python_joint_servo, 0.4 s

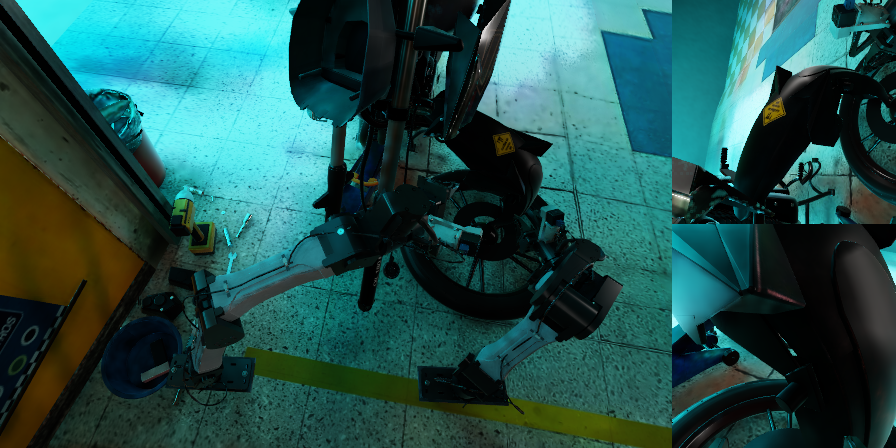R joints -42 113 44 58 -56 -15, 416 -497 414, 96 24 -11, 25 -96 10, 53. L joints -66 114 124 -30 -11 63, 269 -204 676, 56 -76 -33, -50 1 -87, 92. Camera -105 -13 1268, 49 3 -87, 5 -100 -1
right.servo_j([-0.732, 1.976, 0.775, 1.011, -0.971, -0.254])
right.gripper.move(0.053)
left.servo_j([-1.144, 1.982, 2.167, -0.532, -0.198, 1.092])
left.gripper.move(0.092)

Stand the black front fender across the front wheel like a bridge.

right.servo_j([-0.633, 2.057, 0.662, 1.169, -0.582, -0.341])
right.gripper.move(0.081)
